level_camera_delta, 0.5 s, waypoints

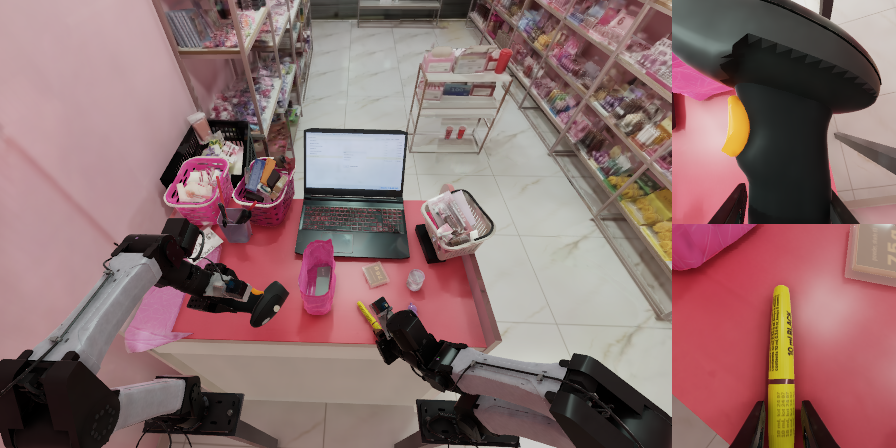R 104 788 291, -38 72 58, 84 0 55, 26. L -245 645 313, 53 85 4, -24 19 -95, 51. Camera 804, -1 77 64, 100 2 0

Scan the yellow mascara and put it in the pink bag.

R500500500500500500484 L500500500500500500495
